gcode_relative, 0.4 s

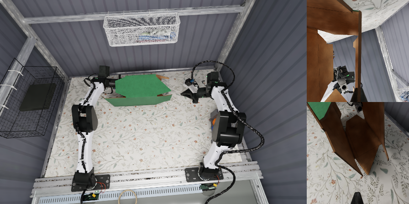R 415 -233 174, 31 81 -50, 94 -35 1, 0. L 541 67 135, 9 -94 -32, 95 -2 31, 2. Camera -87 -37 962, 51 -2 -86, -7 -100 -1

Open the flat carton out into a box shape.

T2 G91 G1 X1.0 Y1.2 Z-31.9 A0.6 B-4.3 C-0.1 S0.0
